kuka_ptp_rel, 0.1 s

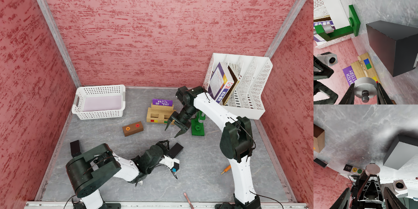R joints 28 128 117 -82 -37 55, 327 -19 130, -30 49 -82, -53 -80 -28, 56. L joints -55 98 28 45 -21 95, 288 9 76, 79 -48 -39, -19 42 -89, 33. Camera -128 71 884, 64 -2 -77, 0 -100 2

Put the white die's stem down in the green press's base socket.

R: PTP_REL {A1 -0.07, A2 0.11, A3 0.11, A4 -0.13, A5 -0.05, A6 0.03}
R: GRIP(56.1)
L: PTP_REL {A1 -0.02, A2 0.06, A3 -0.06, A4 0.12, A5 -0.04, A6 0.04}
L: GRIP(0.0)
